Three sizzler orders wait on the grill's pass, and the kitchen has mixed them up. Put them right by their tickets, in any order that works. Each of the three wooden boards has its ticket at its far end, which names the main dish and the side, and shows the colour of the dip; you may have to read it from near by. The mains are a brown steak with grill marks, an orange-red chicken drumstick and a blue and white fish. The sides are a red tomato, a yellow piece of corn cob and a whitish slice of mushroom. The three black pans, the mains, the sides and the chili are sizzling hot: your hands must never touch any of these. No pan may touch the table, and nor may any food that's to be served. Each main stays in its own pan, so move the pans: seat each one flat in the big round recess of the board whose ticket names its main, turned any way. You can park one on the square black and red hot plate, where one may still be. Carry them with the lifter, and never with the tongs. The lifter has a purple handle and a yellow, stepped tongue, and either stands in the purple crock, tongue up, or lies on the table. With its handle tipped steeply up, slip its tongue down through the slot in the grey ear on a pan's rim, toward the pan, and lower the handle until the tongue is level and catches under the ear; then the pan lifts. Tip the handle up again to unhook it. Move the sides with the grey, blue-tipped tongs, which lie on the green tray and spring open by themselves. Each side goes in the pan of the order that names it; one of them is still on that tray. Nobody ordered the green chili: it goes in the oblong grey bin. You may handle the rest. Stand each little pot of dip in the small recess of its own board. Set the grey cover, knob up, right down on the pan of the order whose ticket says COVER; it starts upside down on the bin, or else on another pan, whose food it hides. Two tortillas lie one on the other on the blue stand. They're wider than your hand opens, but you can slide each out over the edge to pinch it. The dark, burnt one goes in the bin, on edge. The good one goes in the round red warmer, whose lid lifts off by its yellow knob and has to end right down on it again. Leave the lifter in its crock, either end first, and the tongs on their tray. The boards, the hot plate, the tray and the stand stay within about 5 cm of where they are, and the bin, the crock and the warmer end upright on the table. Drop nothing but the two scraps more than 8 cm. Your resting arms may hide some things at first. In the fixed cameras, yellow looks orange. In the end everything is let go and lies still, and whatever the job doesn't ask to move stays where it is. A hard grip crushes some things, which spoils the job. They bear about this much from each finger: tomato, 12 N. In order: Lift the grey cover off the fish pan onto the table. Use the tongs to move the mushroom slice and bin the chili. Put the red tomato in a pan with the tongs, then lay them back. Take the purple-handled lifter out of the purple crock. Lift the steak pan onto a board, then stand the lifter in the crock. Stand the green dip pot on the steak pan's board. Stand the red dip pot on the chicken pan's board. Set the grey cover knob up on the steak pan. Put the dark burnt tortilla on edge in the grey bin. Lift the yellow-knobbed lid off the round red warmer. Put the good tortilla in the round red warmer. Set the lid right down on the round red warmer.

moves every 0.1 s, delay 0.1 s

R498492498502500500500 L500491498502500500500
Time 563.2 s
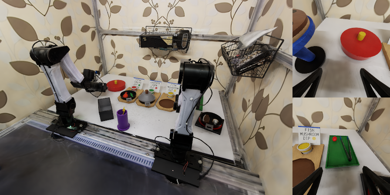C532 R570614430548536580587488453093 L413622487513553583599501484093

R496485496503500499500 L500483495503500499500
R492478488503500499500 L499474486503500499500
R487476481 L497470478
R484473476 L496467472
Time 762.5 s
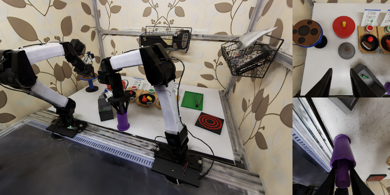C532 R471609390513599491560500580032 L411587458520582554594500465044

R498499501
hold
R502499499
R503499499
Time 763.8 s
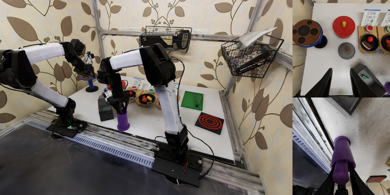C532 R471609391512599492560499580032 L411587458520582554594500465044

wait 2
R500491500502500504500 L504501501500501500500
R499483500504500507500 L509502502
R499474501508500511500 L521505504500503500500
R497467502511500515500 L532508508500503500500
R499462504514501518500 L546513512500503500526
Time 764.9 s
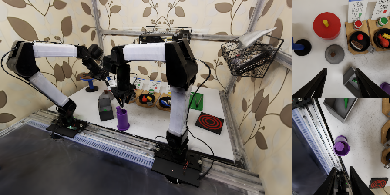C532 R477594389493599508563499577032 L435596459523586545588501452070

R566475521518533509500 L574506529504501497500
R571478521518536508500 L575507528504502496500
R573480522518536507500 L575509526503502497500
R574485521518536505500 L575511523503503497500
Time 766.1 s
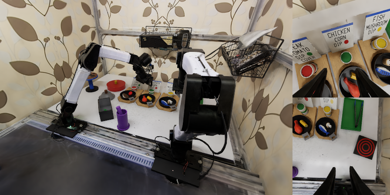C532 R550589398518588544596495472032 L506611479534585541577500436070

R519490522513504500500 L515514498497502504500
R510489520511500499500 L505512495497501504500
R505490518509499499500 L502510496497501503500
R503492515508498499500 L499509496497501503500
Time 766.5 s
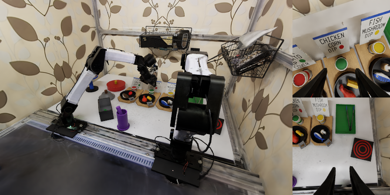C532 R556589400520586547593498464032 L511612480534585540576500435070

R502492514507498499500 L500509497498501502500
R502492513507498499500 L500508497
R502492512507498499500 L501509497
R502493511506499499500 L500509498
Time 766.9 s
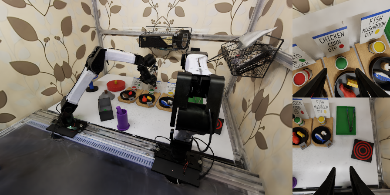C532 R556588402520585549594498465032 L511613479533586539576500435070

R502495508504499499500 L500507498
R501497505 L500504498
R500498502
hold
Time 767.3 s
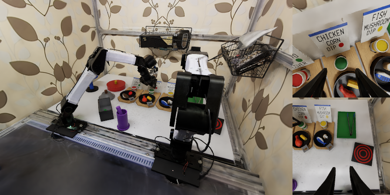C532 R556587404520582553594499466032 L511615479532587538576500435070

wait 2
L500501501
L500503503
L502509505
L503516508
L505523510
L506525511
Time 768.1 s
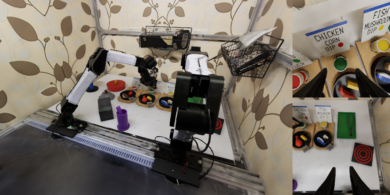C532 R556587404520582553594499466032 L511618479532587537576501434070

L506522510
L505518509
L503512508
L501511507
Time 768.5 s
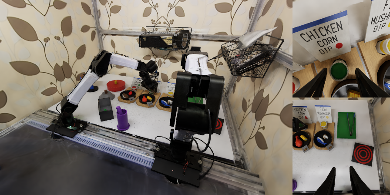C532 R556587404520582553594499466032 L513624480532587537575500434070

L499509506
L498509505
L497508504
L497508504
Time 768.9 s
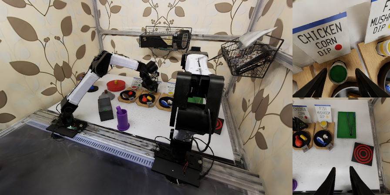C532 R556587404520582553594499466032 L514625480533587538575500434070

L497507504500499501467
L497506504500499500467
L497506504500499501483
L498506501499500500493
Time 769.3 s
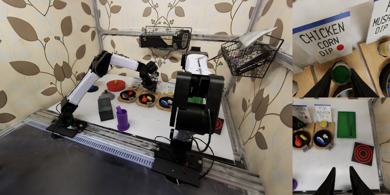C532 R556587404520583553594499466032 L513625481533586538575500434045

L498505501499500501493
L498505501499500501493
L498505501
L498505501
L498505501
L498505500
L498505500
L498505500
L498505500
L498505500
L498505500
L498505500
L498505500
L498505500
L498505500
R501500500 L500491501501499499490
L501478502503499497490
